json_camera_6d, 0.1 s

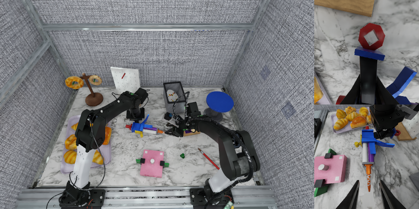R 57 135 875, -76 26 59, 20 -77 60, 44. L -124 89 972, -2 47 88, 100 -3 3, 25. Camera 878, 0 -63 -78
{"right": {"position": [0.057, 0.135, 0.875], "rotation": [-0.618, -0.575, -0.536, 0.201, -0.775, 0.600], "gripper": 0.044}, "left": {"position": [-0.124, 0.089, 0.972], "rotation": [-0.044, -0.883, 0.467, 0.999, -0.032, 0.035], "gripper": 0.025}}

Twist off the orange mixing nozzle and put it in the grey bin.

{"right": {"position": [0.056, 0.144, 0.878], "rotation": [-0.625, -0.581, -0.520, 0.205, -0.766, 0.609], "gripper": 0.044}, "left": {"position": [-0.122, 0.084, 0.966], "rotation": [-0.047, -0.890, 0.453, 0.999, -0.039, 0.026], "gripper": 0.000}}
